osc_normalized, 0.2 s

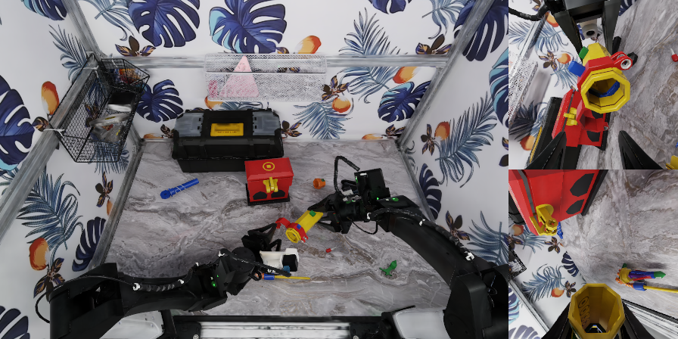R 290 -117 178, 25 75 -62, -52 -43 -73, 41. L 222 3 184, 77 -60 -22, -46 -27 -85, 52. Camera -122 54 900, 63 1 -78, 1 -100 0

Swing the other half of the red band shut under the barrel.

[0.007, 0.005, 0.000, 0.013, 0.002, -0.001, 1.00, 0.009, -0.011, -0.013, 0.014, 0.003, -0.004, -0.15]
